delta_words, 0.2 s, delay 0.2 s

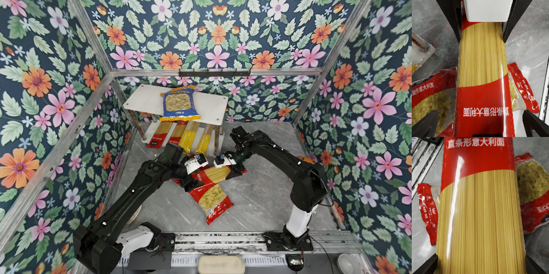R 82 729 379, -58 79 -23, -35 1 94, 75. L -41 682 336, 64 73 23, 35 -1 -94, 92. Camera 897, -1 78 63, 100 1 0

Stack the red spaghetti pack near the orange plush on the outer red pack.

R down 2 tipnear 1 close 40 L left 1 down 2 tipaway 0 open 2
